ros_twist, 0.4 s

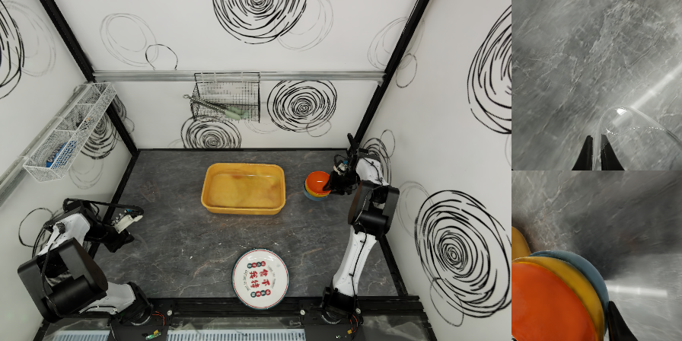R 444 -374 72, 21 42 -89, -23 -86 -46, 24. L 224 398 75, 27 -26 -93, -65 -76 3, 7. Camera -133 -57 883, 65 -1 -76, -1 -100 1

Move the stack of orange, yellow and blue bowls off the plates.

right_twist: {linear: {x: 0.000, y: 0.001, z: 0.001}, angular: {x: -0.01, y: 0.01, z: 0.00}}
right_gripper: {position: 0.000}
left_twist: {linear: {x: 0.000, y: 0.000, z: 0.000}, angular: {x: 0.00, y: 0.00, z: 0.00}}
left_gripper: {position: 0.000}
